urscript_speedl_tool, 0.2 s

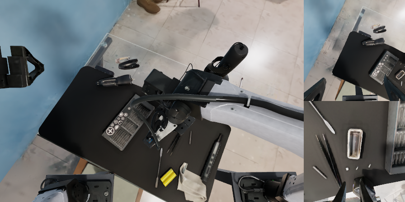R 68 514 99, -6 100 -6, -71 0 70, 19. L -265 271 159, 1 87 48, 100 -1 -1, 92. Camera 587, 1 95 32, 100 -2 0

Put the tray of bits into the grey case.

speedl(in_tool([0.085, 0.185, 0.003, -0.14, 1.07, -0.32]), a=5) # right
rq_move(83) # right
speedl(in_tool([0.000, 0.000, 0.000, 0.00, 0.00, 0.00]), a=5) # left
rq_move(0) # left
